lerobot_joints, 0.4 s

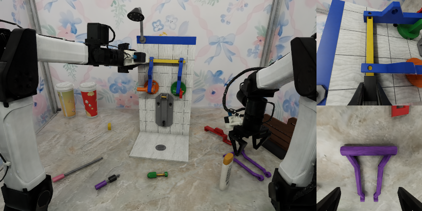R joints -3 90 59 -58 0 -27, 262 -316 62, -1 0 -100, 41 -91 0, 88. L joints -18 95 83 0 37 87, 450 60 341, 56 -81 -18, -25 4 -97, 18. Camera -317 18 484, 92 -2 -40, -2 -100 1
{"right_j1.pos": -3.2, "right_j2.pos": 90.4, "right_j3.pos": 58.5, "right_j4.pos": -57.9, "right_j5.pos": 0.3, "right_j6.pos": -26.7, "right_grip.pos": 96, "left_j1.pos": -17.6, "left_j2.pos": 95.4, "left_j3.pos": 83.3, "left_j4.pos": -0.4, "left_j5.pos": 36.5, "left_j6.pos": 87.4, "left_grip.pos": 19}

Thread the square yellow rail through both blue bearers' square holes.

{"right_j1.pos": -3.2, "right_j2.pos": 90.4, "right_j3.pos": 58.5, "right_j4.pos": -57.9, "right_j5.pos": 0.3, "right_j6.pos": -26.7, "right_grip.pos": 97, "left_j1.pos": -19.2, "left_j2.pos": 95.7, "left_j3.pos": 83.1, "left_j4.pos": 0.3, "left_j5.pos": 38.8, "left_j6.pos": 87.1, "left_grip.pos": 3}
